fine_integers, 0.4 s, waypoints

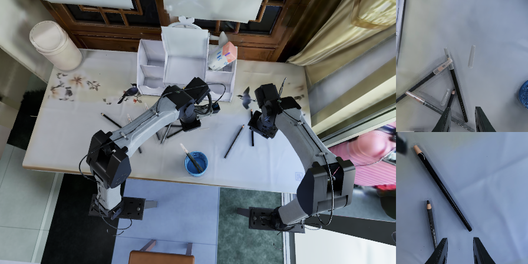R 330 -221 81, 6 -3 -100, -46 -89 0, 31. L 337 43 98, 9 -13 -99, -93 -37 -4, 30. Camera 51 0 885, 30 2 -95, 8 -100 0
32955,-22140,8055,30363,-7335,983,3074,33720,4316,9831,25467,-17297,2300,2970

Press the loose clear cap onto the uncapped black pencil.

33264,-21850,8087,30451,-7398,1042,3005,33930,773,6293,23912,-19033,1733,2952
